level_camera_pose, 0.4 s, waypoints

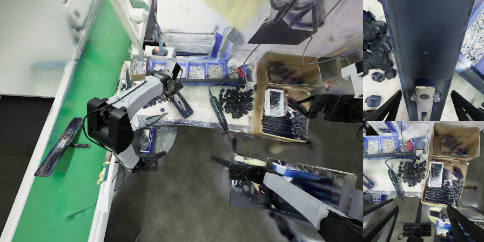R 418 321 126, 3 87 48, 100 0 -7, 95. L -76 574 325, 4 94 34, 81 -23 54, 94. Camera 642, -3 97 23, 100 3 0
R604580281503587548600500493095 L481644331504594534581477554094

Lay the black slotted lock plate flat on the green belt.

L481646331505594533581477554095
